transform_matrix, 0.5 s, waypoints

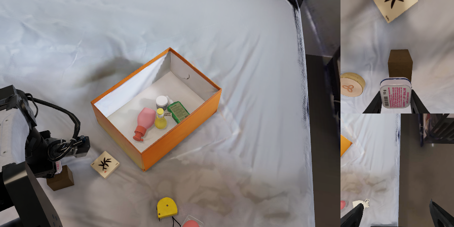R 276 -275 322, 48 0 -88, 2 -100 1, 92. L 219 391 92, -1 1 -100, -89 -45 0, 37. Camera -13 50 815, 51 9 -85, 17 -98 0
right matrix: 0.876 0.021 0.482 0.276 0.023 -1.000 0.002 -0.275 0.482 0.010 -0.876 0.322; gripper: 0.092
left matrix: 0.446 -0.895 -0.005 0.219 -0.895 -0.446 0.010 0.391 -0.012 0.000 -1.000 0.092; gripper: 0.037

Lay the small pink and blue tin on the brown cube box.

right matrix: 0.875 0.020 0.483 0.276 0.022 -1.000 0.001 -0.275 0.483 0.010 -0.876 0.323
left matrix: 0.448 -0.894 -0.005 0.218 -0.894 -0.448 0.001 0.388 -0.002 0.004 -1.000 0.079; gripper: 0.014
